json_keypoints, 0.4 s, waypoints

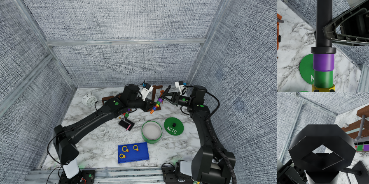R 362 -227 315, 47 87 -15, 32 -33 -89, 20. L 319 -161 302, 27 -85 -44, -75 -48 46, 12. Camera -61 -66 846, 66 -1 -76, -3 -100 -1
{"right": {"points": [305.0, -331.6, 332.1, 355.6, -221.0, 332.3, 368.3, -233.9, 296.8]}, "left": {"points": [285.9, -58.5, 354.9, 306.8, -168.7, 309.2, 331.0, -153.1, 294.2]}}

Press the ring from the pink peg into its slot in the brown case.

{"right": {"points": [305.0, -329.7, 334.6, 356.6, -221.2, 327.0, 363.6, -227.6, 309.4]}, "left": {"points": [285.7, -58.4, 354.6, 312.5, -166.4, 308.6, 327.5, -156.9, 299.4]}}
